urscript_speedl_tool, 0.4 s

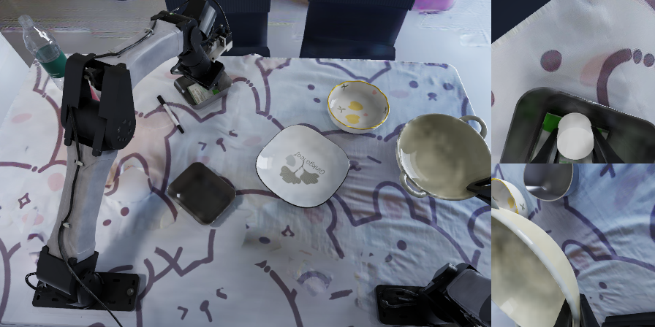R 405 586 249, -32 86 41, 54 52 -67, 7. L -108 707 609, 18 95 27, 82 1 -57, 30. Camera 737, -2 89 46, 100 2 0

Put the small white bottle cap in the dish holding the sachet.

speedl(in_tool([-0.010, -0.015, 0.026, -0.05, -0.03, -0.10]), a=5) # right
rq_move(255) # right
speedl(in_tool([-0.001, -0.003, -0.004, 0.01, 0.00, -0.01]), a=5) # left
rq_move(135) # left
